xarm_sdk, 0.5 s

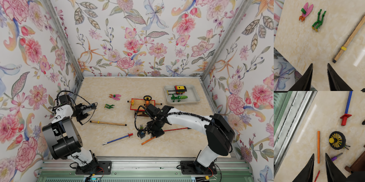R 167 -32 73, -16 28 -95, 87 50 0, 25. L 323 397 86, 47 -26 -84, -85 -40 -35, 35. Camera -137 60 876, 64 -1 -77, 0 -100 1
right.set_servo_cartesian([167.0, -31.9, 73.2, 180.0, -18.5, 120.0])
right.set_gripper_position(229)
left.set_servo_cartesian([323.2, 396.9, 86.3, -157.5, -24.2, -74.2])
left.set_gripper_position(326)

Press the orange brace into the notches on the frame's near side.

right.set_servo_cartesian([168.9, -31.0, 74.1, 180.0, -18.6, 120.1])
left.set_servo_cartesian([300.5, 396.4, 70.1, -174.7, -14.5, -87.8])
left.set_gripper_position(317)
